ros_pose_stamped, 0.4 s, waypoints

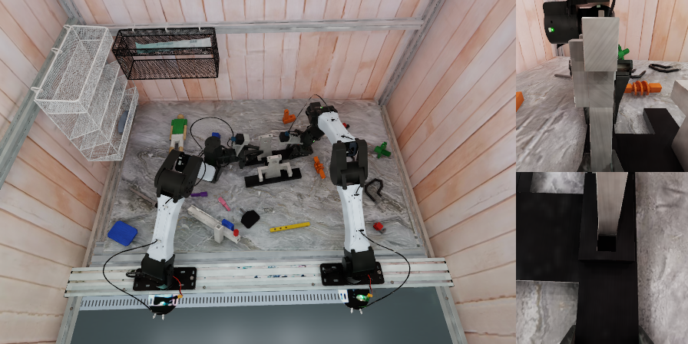R 471 -139 14, -11 60 -79, 98 18 0, 40. L 449 -16 71, 17 -99 -1, -99 -17 0, 12. Camera -148 -5 966, 49 0 -87, -2 -100 -1
right_pose: {position: {x: 0.4714, y: -0.1390, z: 0.0138}, orientation: {x: -0.605, y: -0.727, z: -0.208, w: 0.250}}
right_gripper: {position: 0.0404}
left_pose: {position: {x: 0.4493, y: -0.0164, z: 0.0711}, orientation: {x: 0.544, y: -0.458, z: 0.538, w: 0.453}}
left_gripper: {position: 0.0120}

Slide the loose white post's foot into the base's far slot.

right_pose: {position: {x: 0.4673, y: -0.1403, z: 0.0097}, orientation: {x: -0.608, y: -0.726, z: -0.197, w: 0.254}}
right_gripper: {position: 0.0000}
left_pose: {position: {x: 0.4532, y: -0.0263, z: 0.0725}, orientation: {x: 0.543, y: -0.455, z: 0.543, w: 0.451}}
left_gripper: {position: 0.0000}
